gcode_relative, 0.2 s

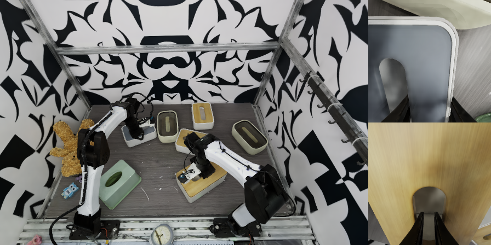R 204 -161 100, -2 -1 -100, 85 53 -2, 19. L 461 168 53, 4 -14 -99, -91 -40 2, 50. Camera -133 -87 888, 63 0 -77, -1 -100 -1

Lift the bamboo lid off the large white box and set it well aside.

T1 G91 G1 X6.6 Y-8.9 Z17.0 A0.4 B-0.6 C-4.1 S30.4
T2 G91 G1 X-21.0 Y6.7 Z0.6 A0.2 B0.0 C7.5 S38.2
